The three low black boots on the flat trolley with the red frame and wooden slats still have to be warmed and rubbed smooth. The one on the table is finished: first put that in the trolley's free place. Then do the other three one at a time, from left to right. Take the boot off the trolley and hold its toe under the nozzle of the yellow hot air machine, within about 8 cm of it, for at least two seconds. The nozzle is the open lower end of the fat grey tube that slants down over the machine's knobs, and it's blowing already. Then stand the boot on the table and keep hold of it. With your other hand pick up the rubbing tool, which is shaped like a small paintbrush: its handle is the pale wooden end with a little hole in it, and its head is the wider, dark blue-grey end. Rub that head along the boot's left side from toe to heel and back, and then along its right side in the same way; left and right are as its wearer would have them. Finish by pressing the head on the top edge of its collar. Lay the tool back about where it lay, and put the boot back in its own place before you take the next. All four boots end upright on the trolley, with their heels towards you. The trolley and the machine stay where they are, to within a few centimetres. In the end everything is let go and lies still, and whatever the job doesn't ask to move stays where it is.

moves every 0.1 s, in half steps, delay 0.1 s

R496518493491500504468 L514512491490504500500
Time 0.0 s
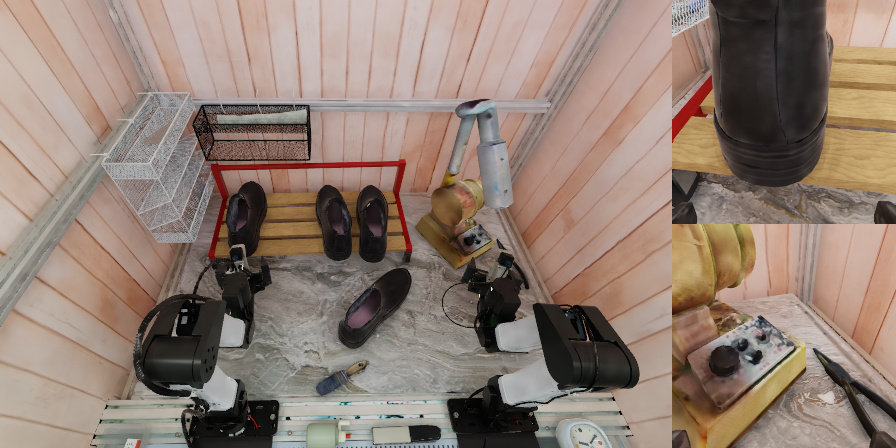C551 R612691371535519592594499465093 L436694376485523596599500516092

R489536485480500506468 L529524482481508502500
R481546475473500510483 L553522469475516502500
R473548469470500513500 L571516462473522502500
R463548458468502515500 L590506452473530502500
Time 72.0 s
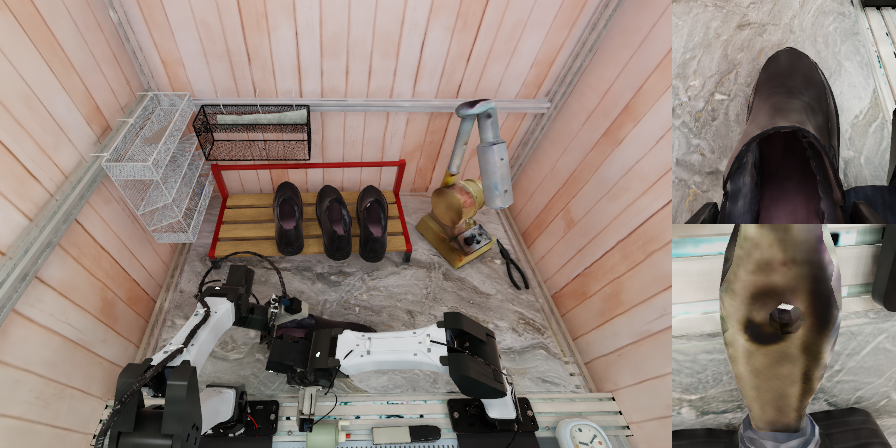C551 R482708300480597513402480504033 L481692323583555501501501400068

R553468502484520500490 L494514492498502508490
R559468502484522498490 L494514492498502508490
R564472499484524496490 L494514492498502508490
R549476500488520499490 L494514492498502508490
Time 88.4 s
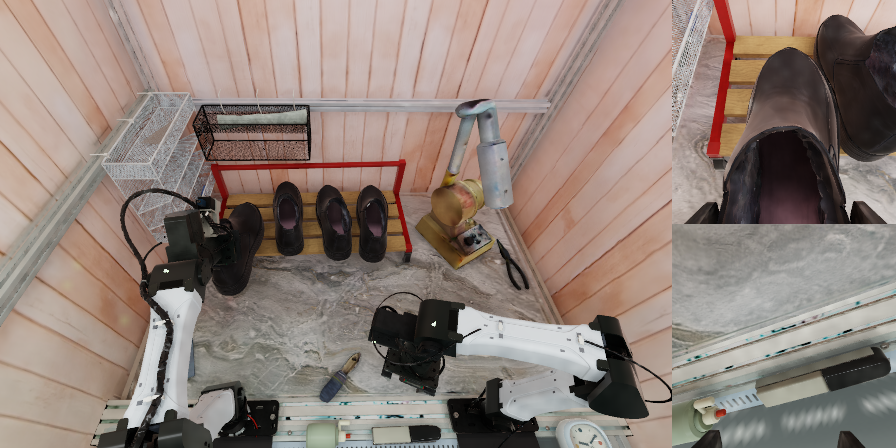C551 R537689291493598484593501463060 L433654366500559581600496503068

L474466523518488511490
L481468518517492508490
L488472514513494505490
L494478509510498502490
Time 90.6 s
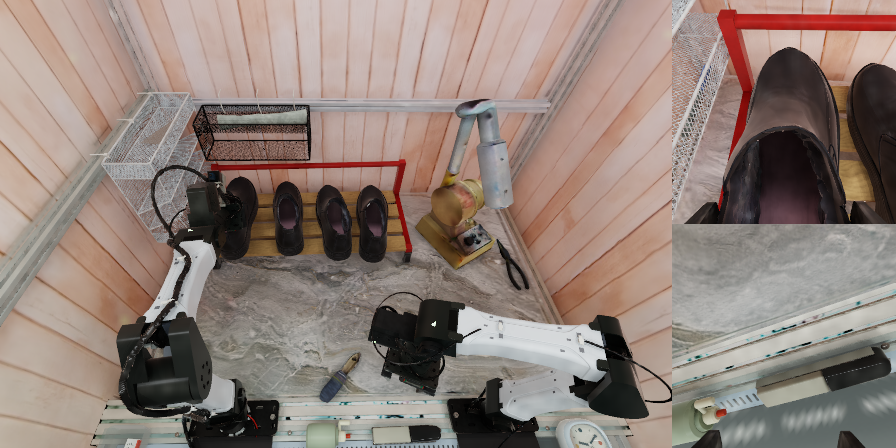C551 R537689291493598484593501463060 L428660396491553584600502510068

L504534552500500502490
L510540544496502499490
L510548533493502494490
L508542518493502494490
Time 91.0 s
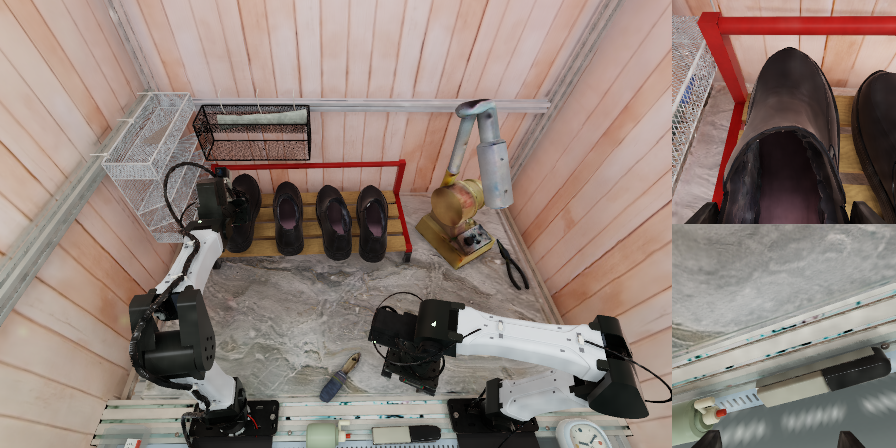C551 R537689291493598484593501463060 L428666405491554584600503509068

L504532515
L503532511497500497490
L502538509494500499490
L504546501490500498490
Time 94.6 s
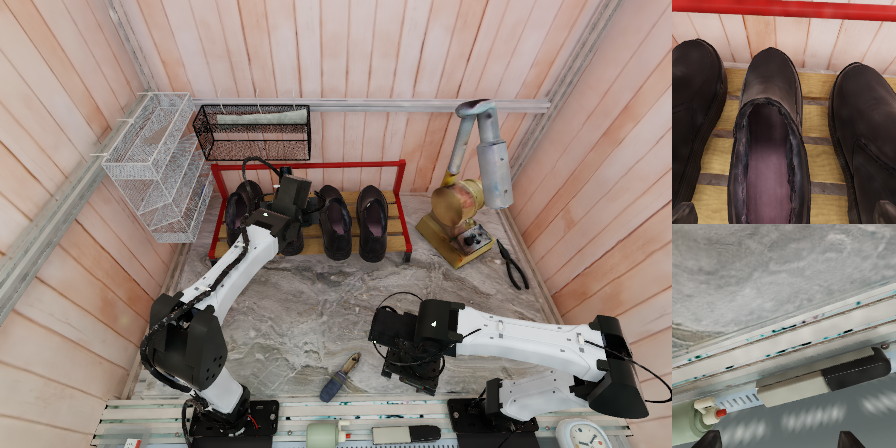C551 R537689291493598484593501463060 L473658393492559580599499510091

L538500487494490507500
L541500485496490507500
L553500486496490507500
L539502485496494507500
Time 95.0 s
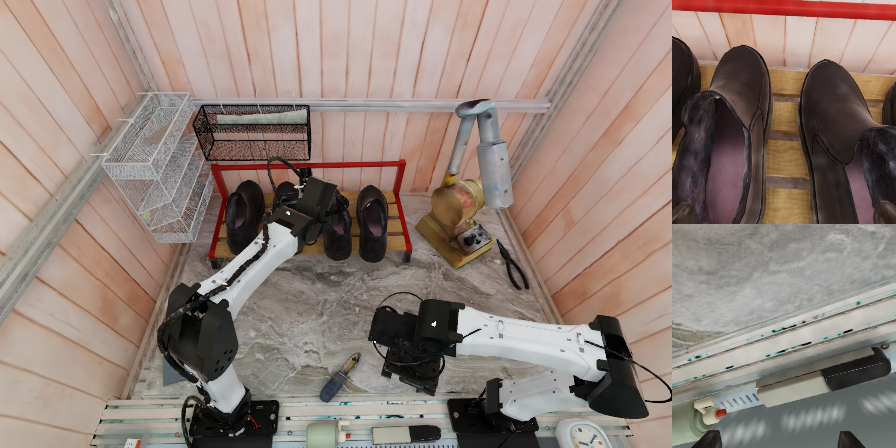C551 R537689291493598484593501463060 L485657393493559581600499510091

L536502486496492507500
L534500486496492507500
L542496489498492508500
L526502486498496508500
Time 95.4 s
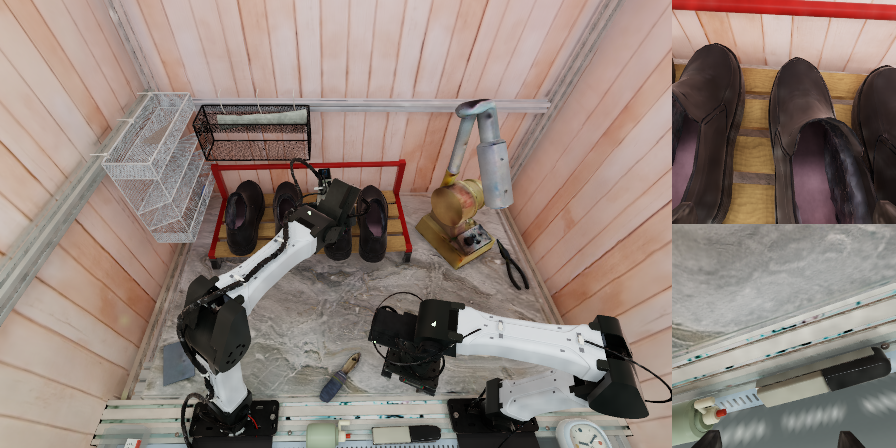C551 R537689291493598484593501463060 L496657392494558581600497509091

L512506495498496508500
L503506505498496508500
L505506512498496508500
L509502514499498506500
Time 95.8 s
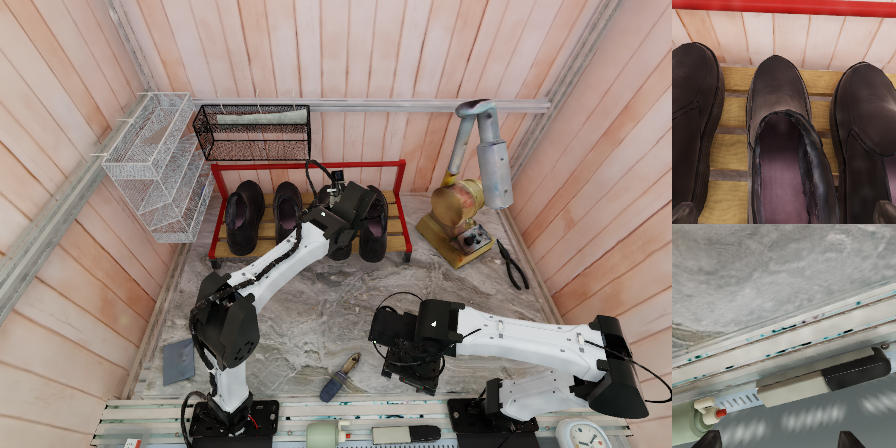C551 R537689291493598484593501463060 L502658392496558582600497507091

L508498510
L501494502
L495498503501496506500
L488504505499496506500
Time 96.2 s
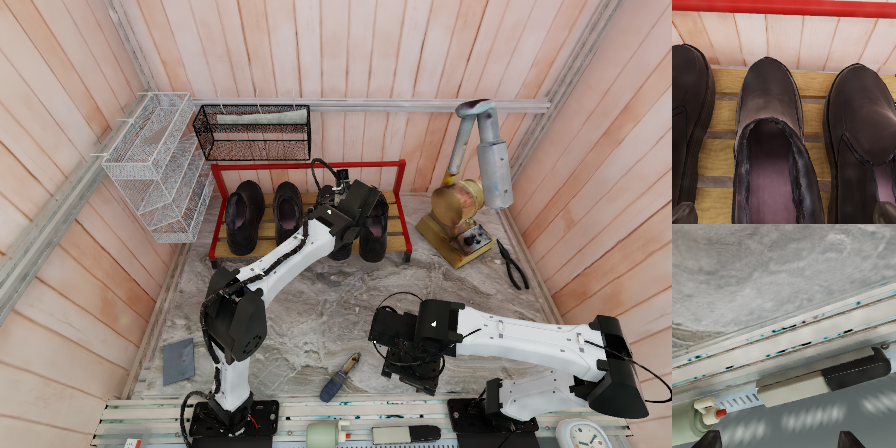C551 R537689291493598484593501463060 L505659394496557582600497506091

L483508510498496508500
L481510512496494507500
L483510510496496507500
L482506508496496507500
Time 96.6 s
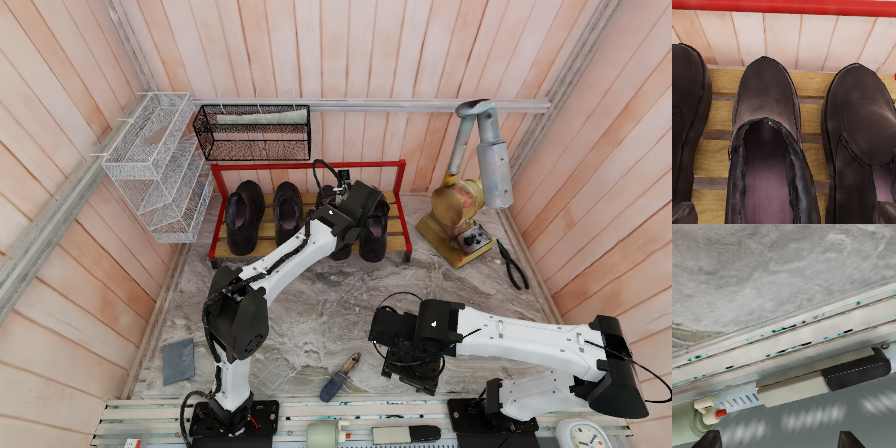C551 R537689291493598484593501463060 L506660394496558582600497506091

L480500506498496508500
L480496506499496506500
L481496504499496506500
L481496504498496508500
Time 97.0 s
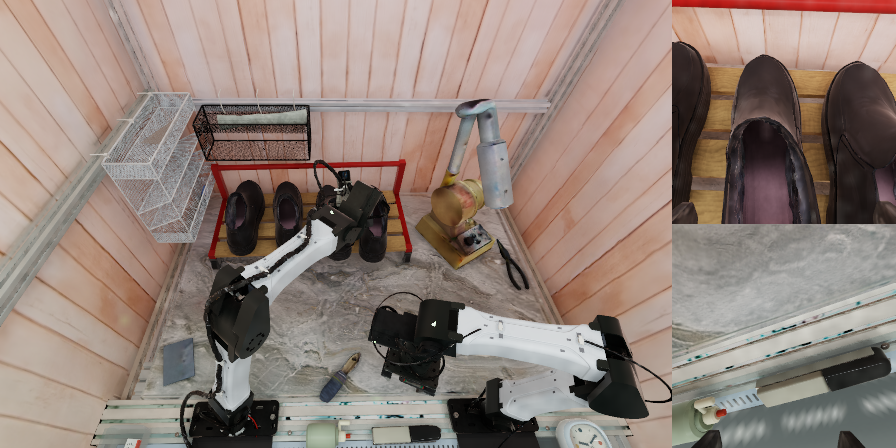C551 R537689291493598484593501463060 L506661395496558582600497507091

L481498504498496508500
L481498502498496508500
L484502500496496507500
L488504497496498507500
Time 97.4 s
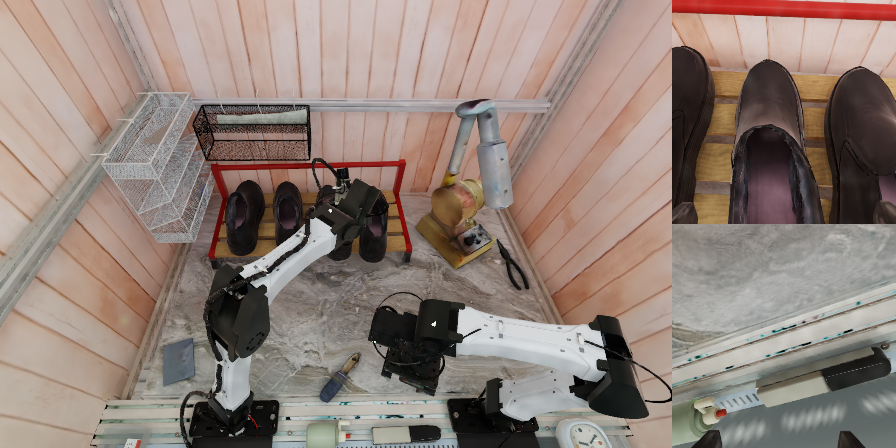C551 R537689291493598484593501463060 L505660396495557582600498508091

L495504497
L497504497
hold
hold
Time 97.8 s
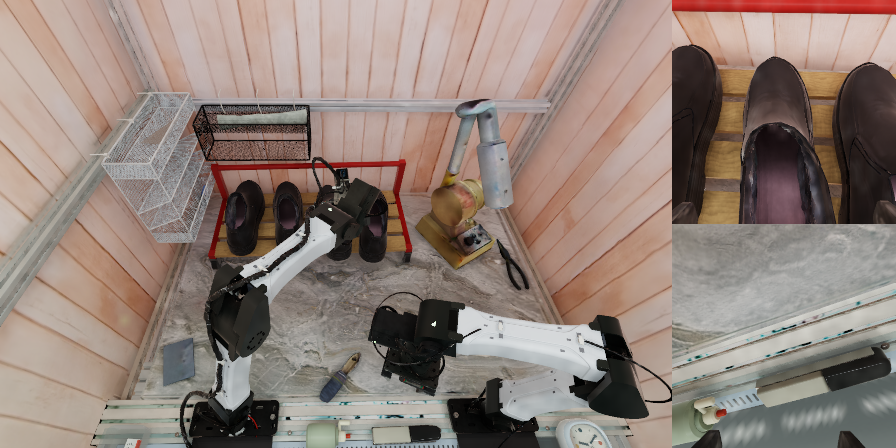C551 R537689291493598484593501463060 L504660395493558581600501508091

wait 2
L506506516503502495500
L511512531508504494500
L508528543508504492500
L508542545506502493500
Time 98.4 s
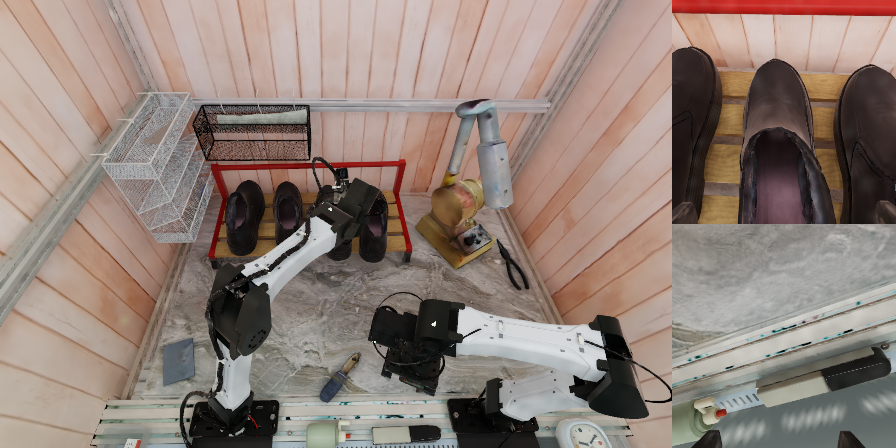C551 R537689291493598484593501463060 L503661398493557582600501509091

L507542532503504495500
L508546516501504496500
L509544504499504496500
L508540502499504496500
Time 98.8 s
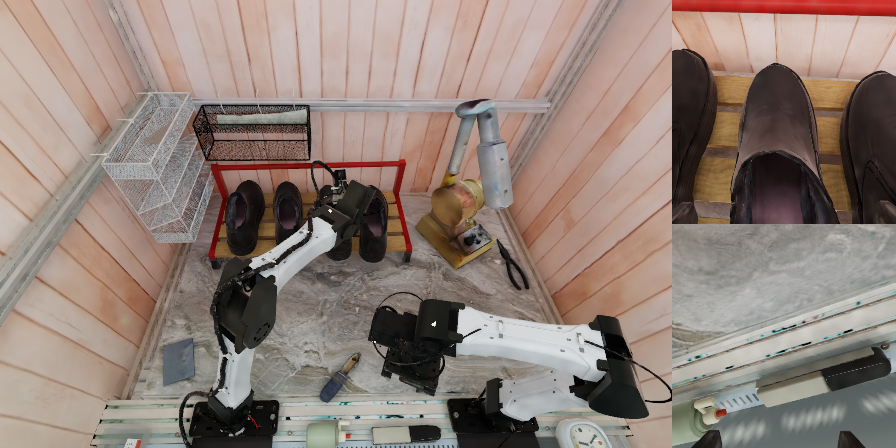C551 R537689291493598484593501463060 L503667402492556583600500510091

L508534502499504496500
L506532499
L505532497
L503532495497504497500
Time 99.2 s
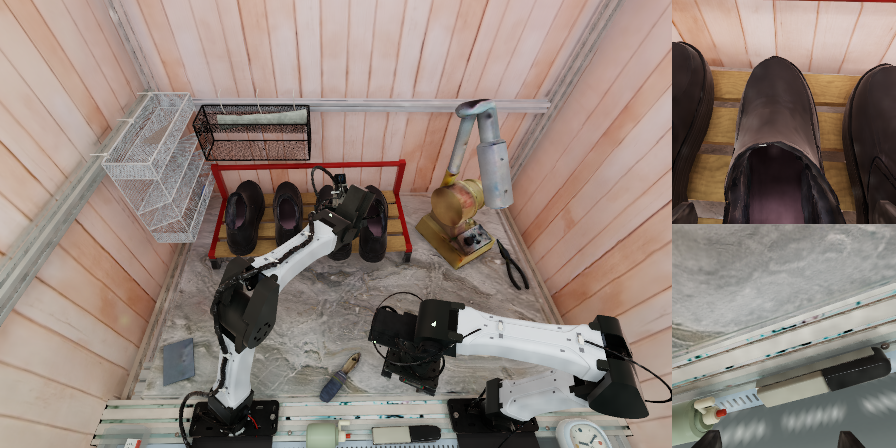C551 R537689291493598484593501463060 L503670402492556583600500510091

L504530493496504499500
L504528493496504499500
L504526493496504499500
L506522493497504497500
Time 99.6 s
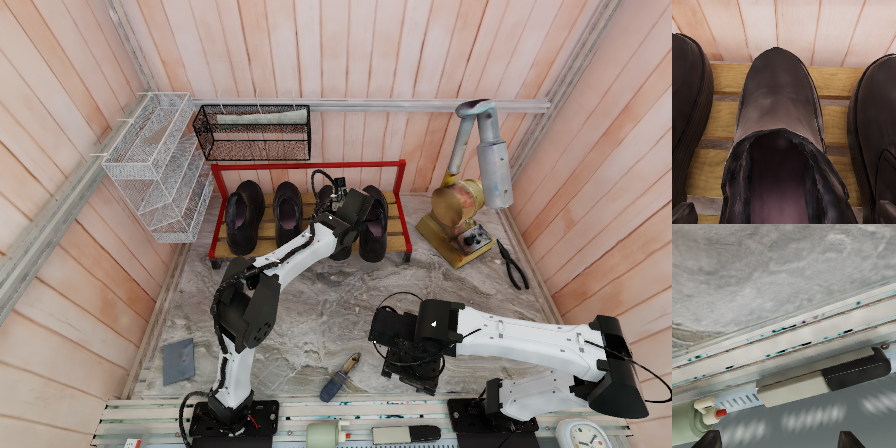C551 R537689291493598484593501463060 L502673402491557582600501509091

L506522493497504497500
L506522493497504497500
L506522493496504499500
L504522493494504499500
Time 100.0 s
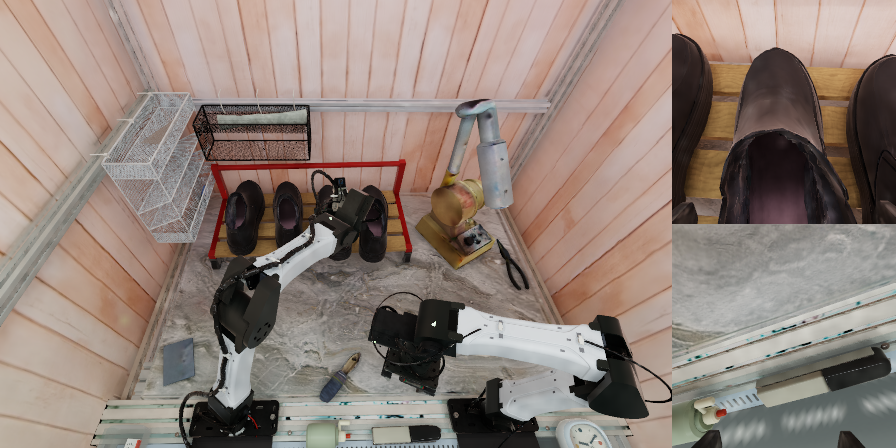C551 R537689291493598484593501463060 L503673402492556582600501509091

L504522491494504499500
L502522490494504501500
L502522490492504500500
L500522490491504502500
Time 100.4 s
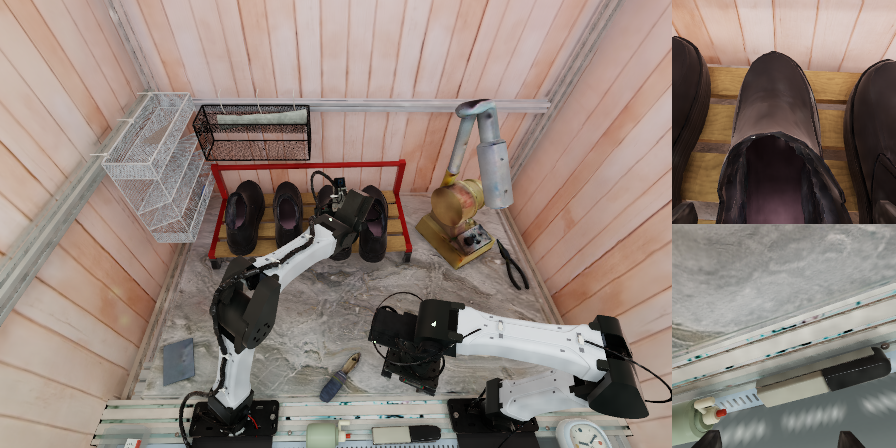C551 R537689291493598484593501463060 L503672402492555583600500509091

L502522490491504502500
L500522490491504502460
L500522490491504502460
L496522491491502504460
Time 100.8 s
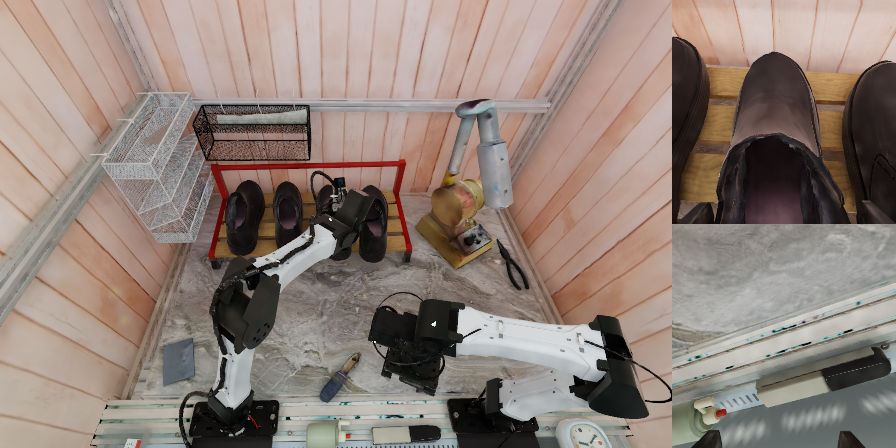C551 R537689291493598484593501463060 L503672402493555583600499509071

L500524490491502502460
L500522490491502502460
L500522490491502502460
L496508474486502505490
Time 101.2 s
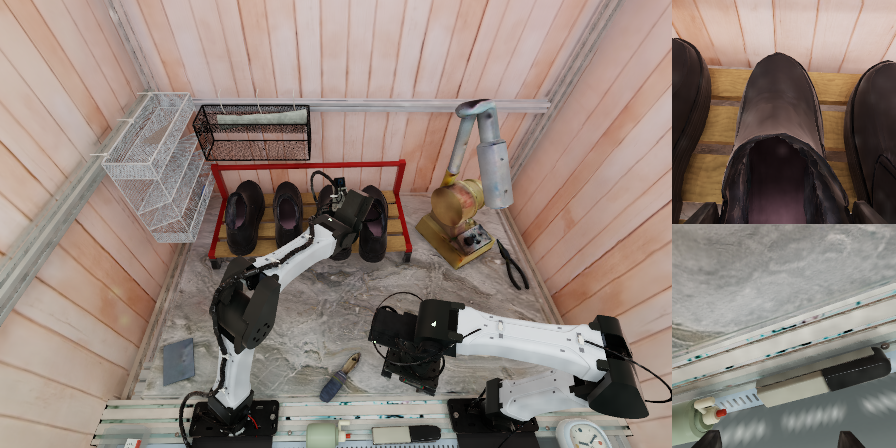C551 R537689291493598484593501463060 L503672402492555583600500509068

L493492459484502506490
L498468458489502503490
L501444461494502501490
L504448468
L504448476
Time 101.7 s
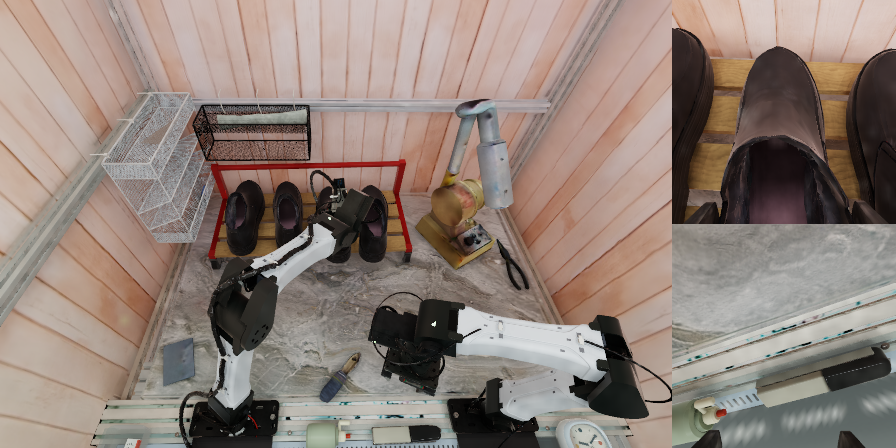C551 R537689291493598484593501463060 L502672400492558581600501509068

L504448483
L506446485505504497490
L505446487505504497490
L505446487507504498490
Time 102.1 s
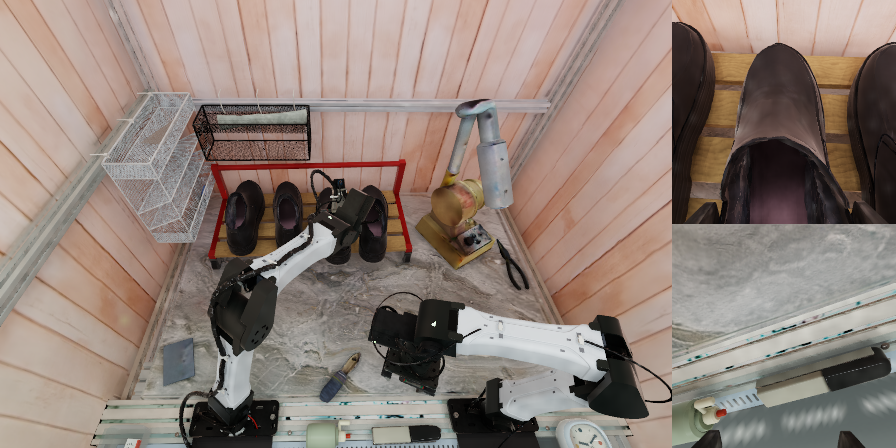C551 R537689291493598484593501463060 L502672399492560580600501509068

L504448491507502498490
L504450499511500497490
L504452507514498493490
L503454515514498491490
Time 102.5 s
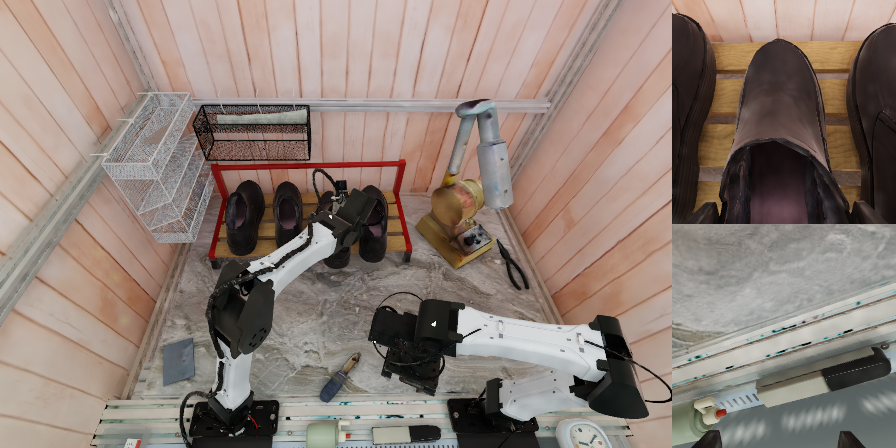C551 R537689291493598484593501463060 L502672395492563577600505506068

L502456519516496492490
L504456519516496492490
L502460519516496492490
L500464516514496491490
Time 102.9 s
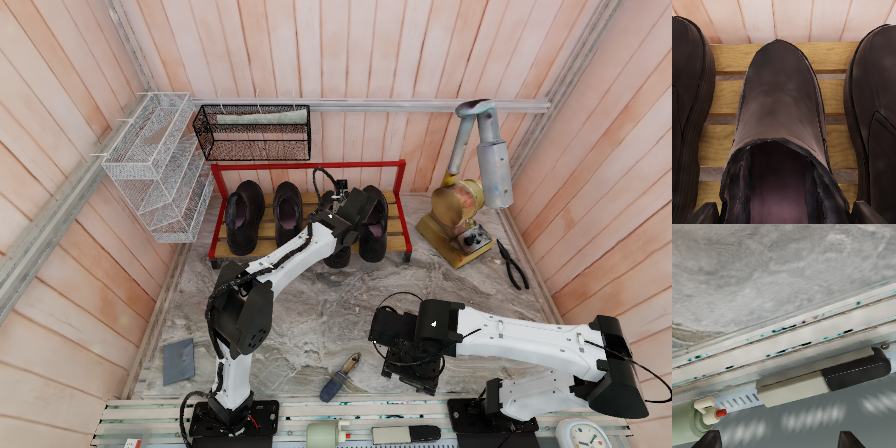C551 R537689291493598484593501463060 L503670395493563577600504505068

L501472515512496493490
L499482512509496496490
L500492508506496499490
L497500505
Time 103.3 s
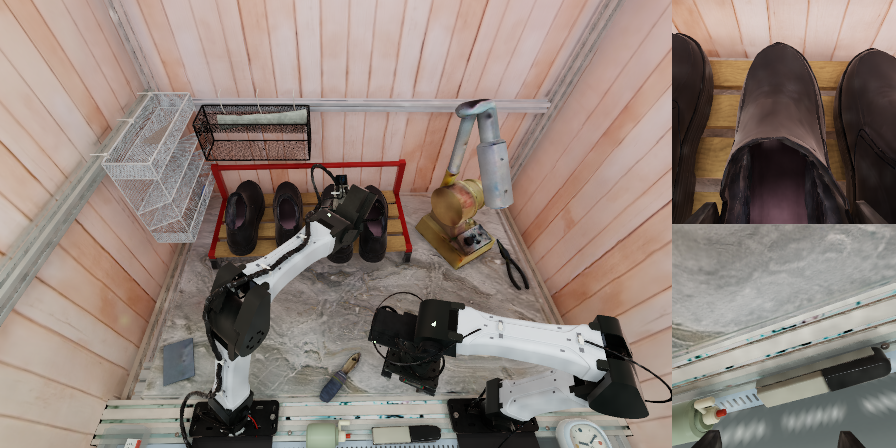C551 R537689291493598484593501463060 L504666396495559581600500506068

L497504503
L498506501
L500508500
L500508500
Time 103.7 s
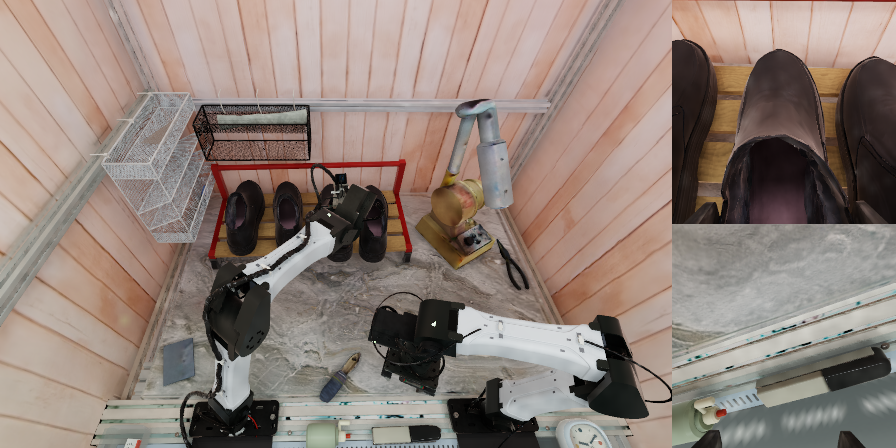C551 R537689291493598484593501463060 L503665397494558582600500507068

L500508500
L500508500
L502508500
L494498490496504507490
L486488482494510515490
L480466471494514517490
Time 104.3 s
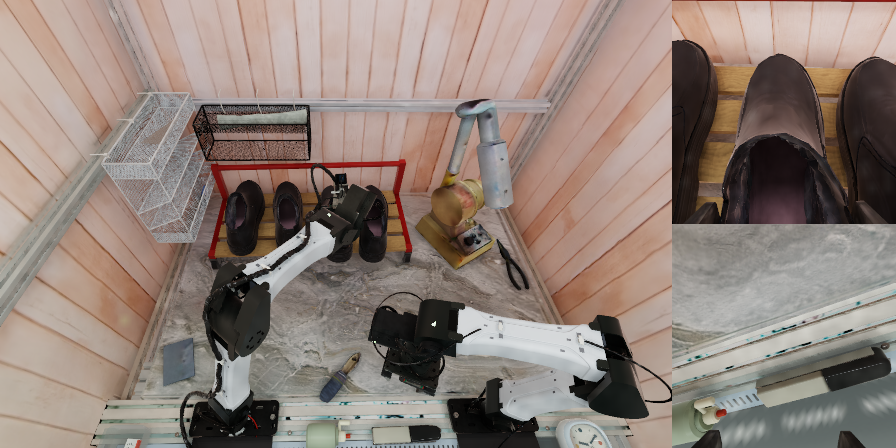C551 R537689291493598484593501463060 L503665397494558582600501507068

L477446459496516517490
L480420448497518512490
L483408440496522507490
L495392435498526501490
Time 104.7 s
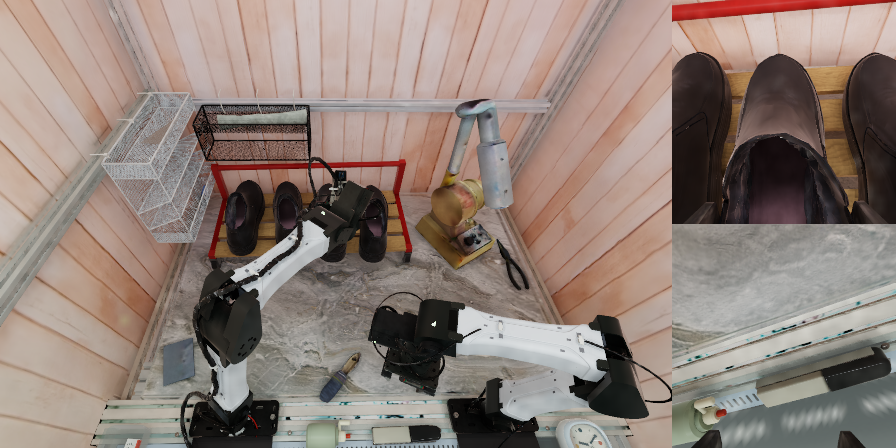C551 R537689291493598484593501463060 L500658393494557582600508502068

L509388430496532499490
L529390423499540496490
L544396420499548496490
L572414416497554495490
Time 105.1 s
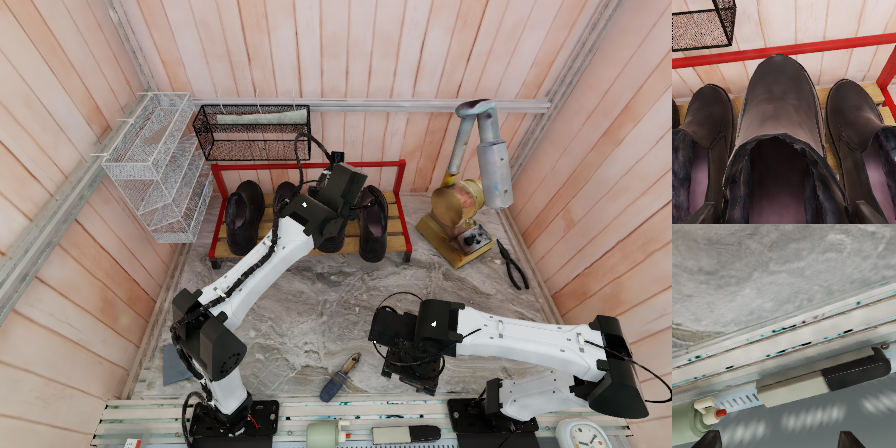C551 R537689291493598484593501463060 L500636385505552585600505491068

L594428418497558495490
L606460427497556495490
L608490436494554499490
L605510447491548502490
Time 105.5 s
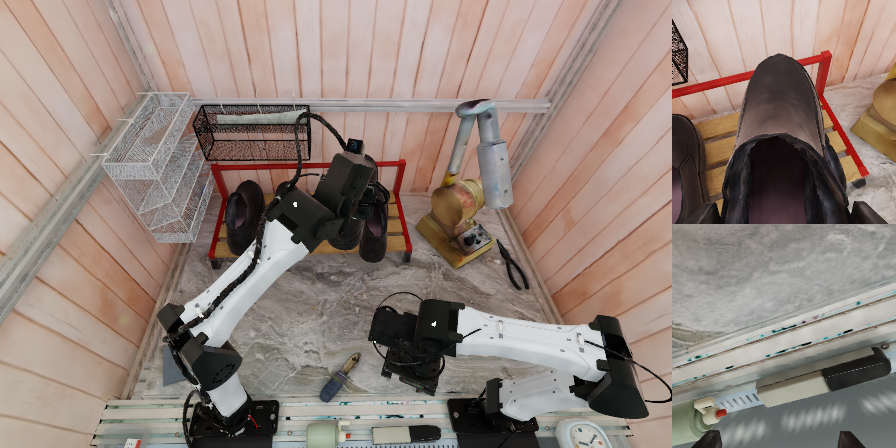C551 R537689291493598484593501463060 L512622374527548584595501469068

L603516455491546502490
L610522463494544501490
L615534466494544501490
L621542467494542501490
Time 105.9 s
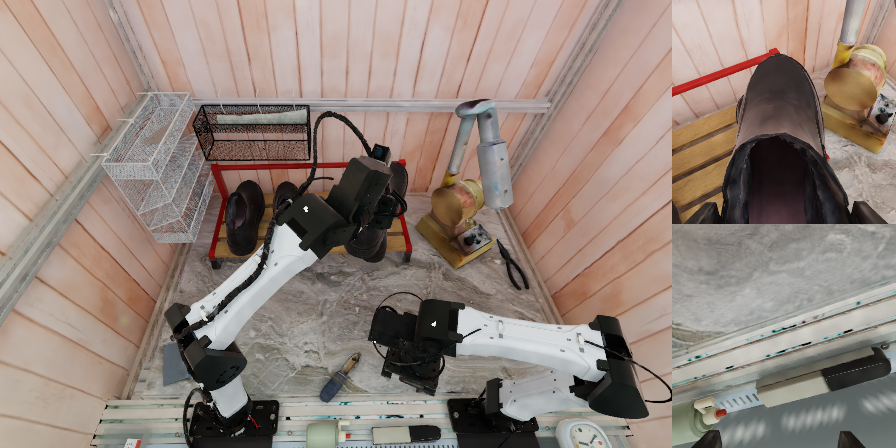C551 R537689291493598484593501463060 L524621367540549577588501453068

L624538470495542497490
L624528470498542491490
L621524469501540488490
L619522467501540486490
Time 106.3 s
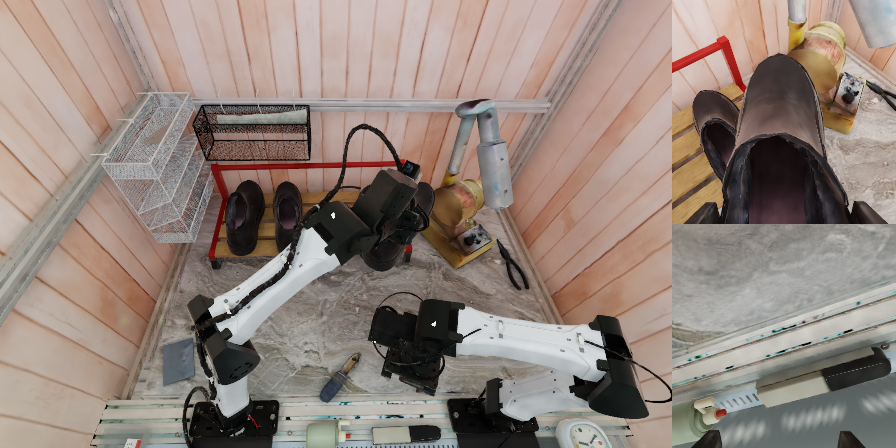C551 R537689291493598484593501463060 L538628362550553569580502440068

L619526467501540486490
L620542471500538490490
L620556473498538493490
L602556479497534495490
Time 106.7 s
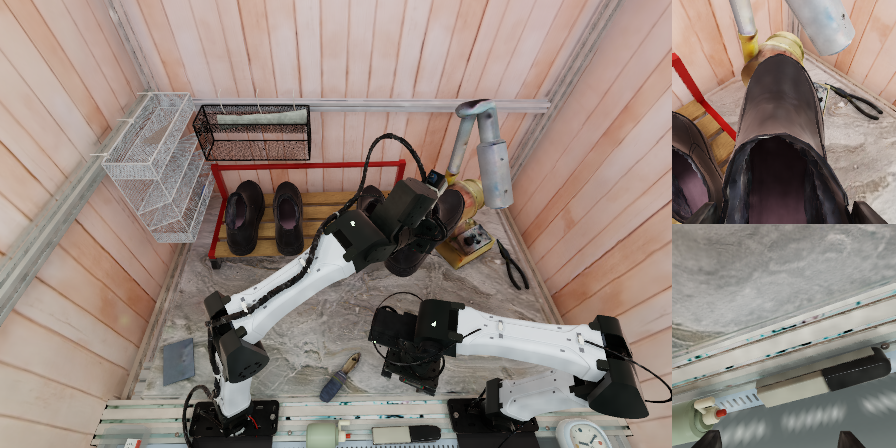C551 R537689291493598484593501463060 L550630358560550562572500431068

L596558486497530497490
L591550491499528496490
L576534494499524494490
L575524497502522490490
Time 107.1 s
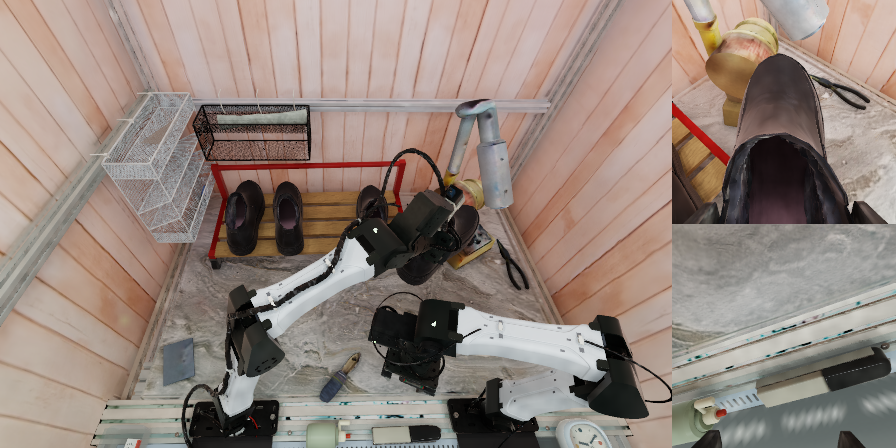C551 R537689291493598484593501463060 L560640358563553556566501425068

L570510500505520489490
L564498499506520485490
L561498502505518487490
L555502501505518489490
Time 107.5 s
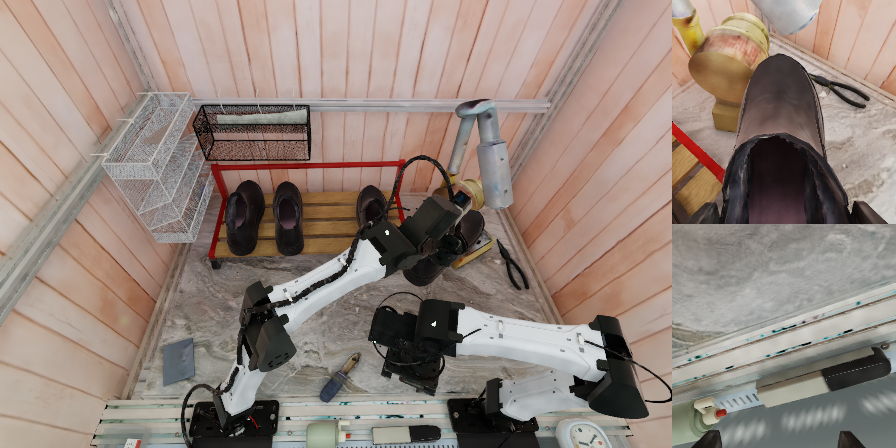C551 R537689291493598484593501463060 L565644359564553555564502423068

L553504501502516490490
L551508500502516490490
L546506499502516490490
L544506498502516490490
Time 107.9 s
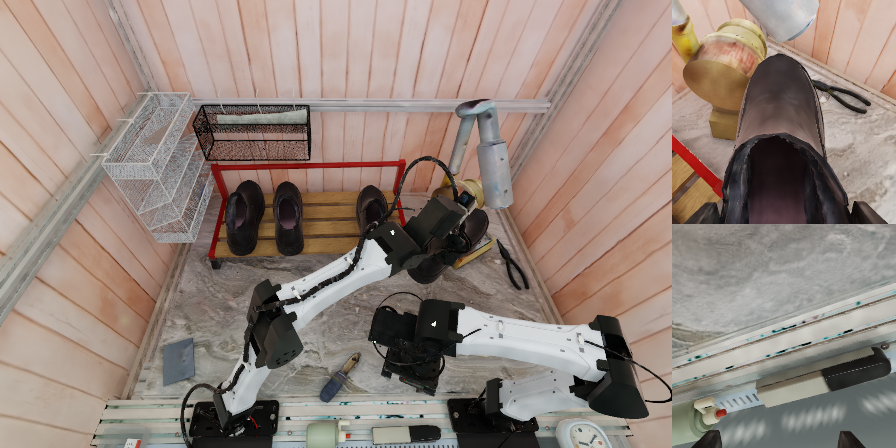C551 R537689291493598484593501463060 L568646361565552556564503423068

L541504500502516490490
L543506500500514492490
L542504498500514492490
L536502494500514492490
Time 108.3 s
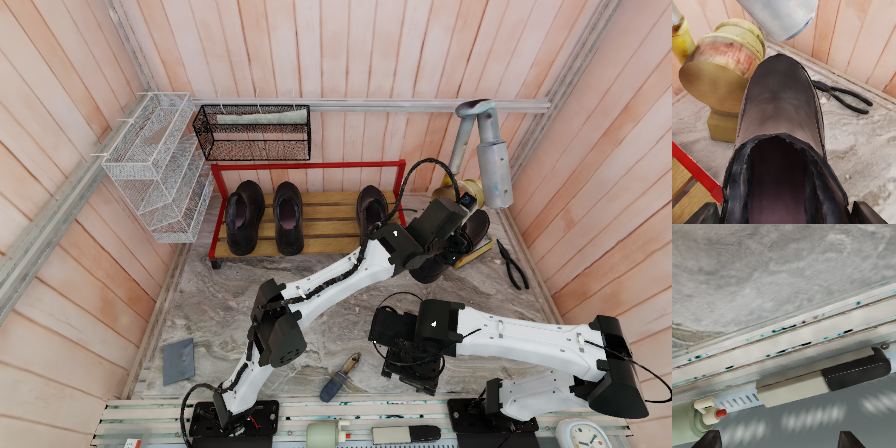C551 R537689291493598484593501463060 L570647362565552556563504423068

L529502491500514492490
L529502491500514492490
L529502491500514492490
L529502492500514492490
L527504492498512493490
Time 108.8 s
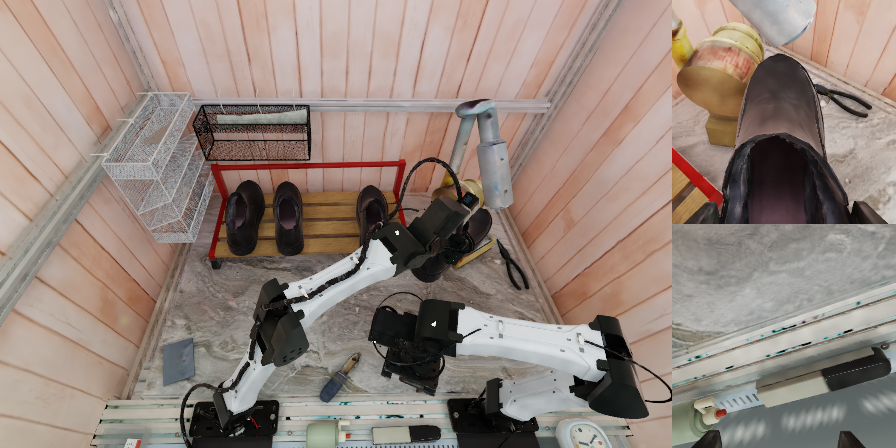C551 R537689291493598484593501463060 L571646362566551555562504422068

L520508493497510495490
L514510493499508498490
L507506498
L500500498
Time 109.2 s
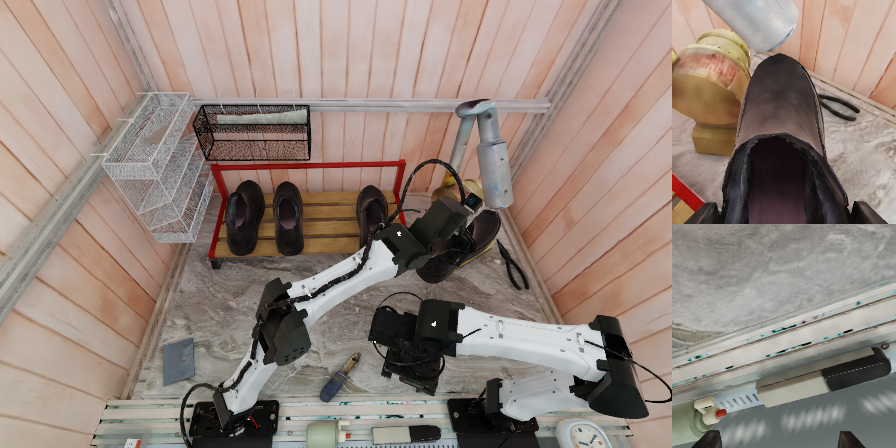C551 R537689291493598484593501463060 L574647362570549552559502419068

hold
L496506499
L494506499
L496500499
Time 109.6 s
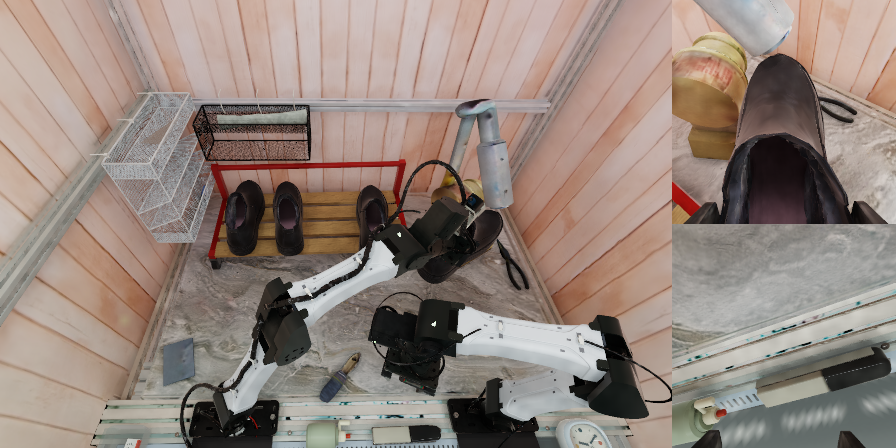C551 R537689291493598484593501463060 L575647362571549551558502419068

L496496499
L496494499
L496494499
L496494499
L496494499
L496494499
L499494498
L499494498
L499494498
L496494499
L496494499
L498494500
L499494498
L499494498
L498494500
L498494500
L498494500
L498494500
